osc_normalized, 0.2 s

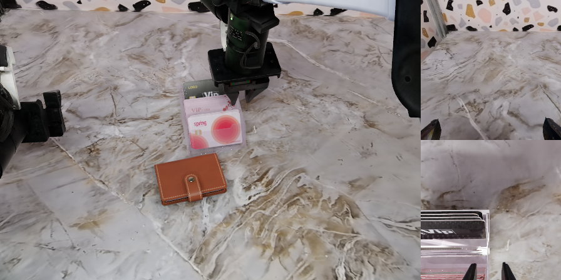R 379 -35 74, 19 2 -98, 23 -97 3, 21. L 333 314 97, 95 14 -27, 14 -99 -4, 91. Camera -120 -14 517, 67 4 -74, 5 -100 -1

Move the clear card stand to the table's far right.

[-0.008, 0.001, -0.042, -0.007, 0.012, 0.001, 0.60, 0.000, 0.000, 0.000, 0.000, 0.000, 0.000, -1.00]
